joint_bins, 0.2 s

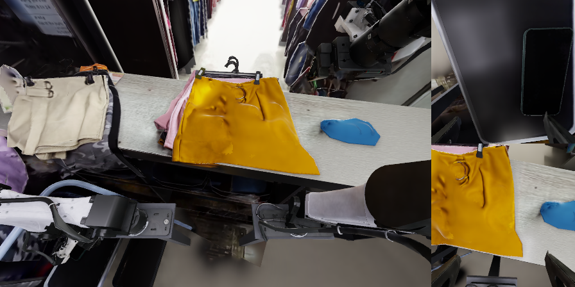R joints -13 78 98 -84 -7 -12, 277 -271 299, 46 2 -89, 2 -100 -1, 92. L joints 89 168 71 10 -10 -68, -23 557 -317, -17 7 -98, 40 92 -1, 92. Camera -79 0 552, 55 0 -84, 1 -100 0

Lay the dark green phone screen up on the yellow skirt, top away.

128 128 128 128 128 128 255 128 133 133 129 128 128 255
